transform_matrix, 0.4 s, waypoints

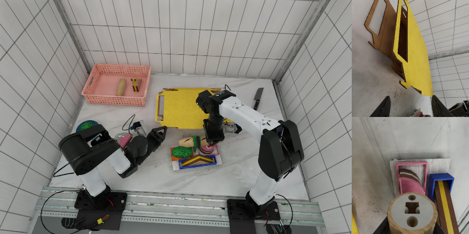R 249 -134 108, -10 -1 -99, -98 -15 10, 40. L 296 76 89, 84 -49 -22, 2 -38 92, 56. Camera -145 0 856, 56 3 -83, 5 -100 1
right matrix: 0.154 -0.983 -0.102 0.249 -0.988 -0.154 -0.010 -0.134 -0.006 0.102 -0.995 0.108; gripper: 0.040
left matrix: 0.535 0.016 0.845 0.296 0.784 -0.381 -0.490 0.076 0.314 0.925 -0.216 0.089; gripper: 0.056

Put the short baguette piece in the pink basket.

right matrix: 0.152 -0.983 -0.105 0.250 -0.988 -0.152 -0.009 -0.132 -0.007 0.105 -0.994 0.106; gripper: 0.000
left matrix: 0.538 0.013 0.843 0.295 0.783 -0.378 -0.493 0.077 0.312 0.926 -0.214 0.091; gripper: 0.055
